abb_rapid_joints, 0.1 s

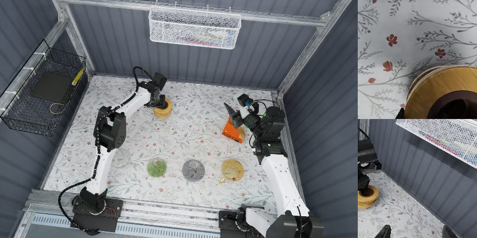R joints 2 67 52 7 -33 -24, 376 -198 332, 81 58 -11, 58 -75 31, 51. L joints -21 135 116 -50 -9 -20, 520 134 68, 40 1 -92, 2 -100 0, 31. Camera -124 -23 956, 54 3 -84, 10 -100 3
T_ROB_R: MoveAbsJ [2.5,66.6,51.5,7.2,-32.8,-23.7], vmax, fine, tool0;
T_ROB_R: g_MoveTo 50.7;
T_ROB_L: MoveAbsJ [-20.8,134.5,116.5,-49.6,-8.7,-20.1], vmax, fine, tool0;
T_ROB_L: g_MoveTo 30.6;

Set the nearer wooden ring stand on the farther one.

T_ROB_R: g_MoveTo 52.0;
T_ROB_L: MoveAbsJ [-20.5,135.2,115.5,-49.3,-7.9,-19.0], vmax, fine, tool0;
T_ROB_L: g_MoveTo 0.0;
